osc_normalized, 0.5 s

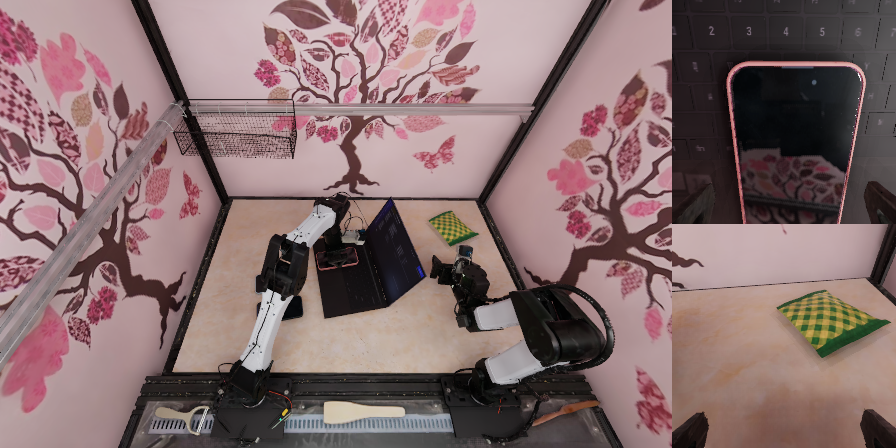R 370 -301 91, 95 -7 -30, -8 -100 -3, 93. L 430 81 44, -1 -12 -99, -98 -18 3, 92. Camera -124 90 870, 64 -1 -77, -1 -100 0

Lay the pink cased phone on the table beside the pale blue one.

[0.000, 0.000, 0.000, 0.000, 0.000, 0.000, -1.00, -0.026, 0.011, -0.096, 0.000, -0.007, -0.022, -1.00]
